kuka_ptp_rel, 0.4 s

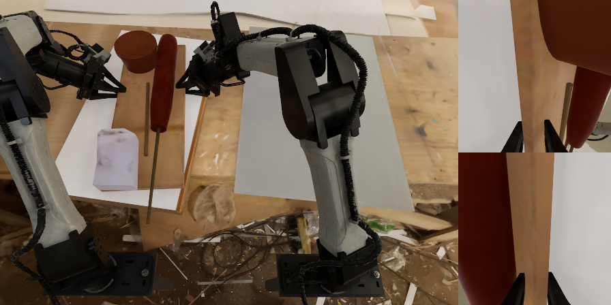R joints 24 136 101 -22 -46 37, 453 103 58, 5 82 -58, 4 -58 -81, 23. L joints 22 145 120 -87 49 28, 434 268 59, 6 -79 -60, 3 -60 80, 21. Camera -37 -11 597, 48 -2 -88, 1 -100 2

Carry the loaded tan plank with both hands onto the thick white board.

R: PTP_REL {A1 -3.17, A2 -3.79, A3 -3.71, A4 -3.82, A5 0.08, A6 -1.71}
R: GRIP(37.9)
L: PTP_REL {A1 1.60, A2 1.59, A3 1.76, A4 -5.17, A5 -3.45, A6 0.75}
L: GRIP(31.7)
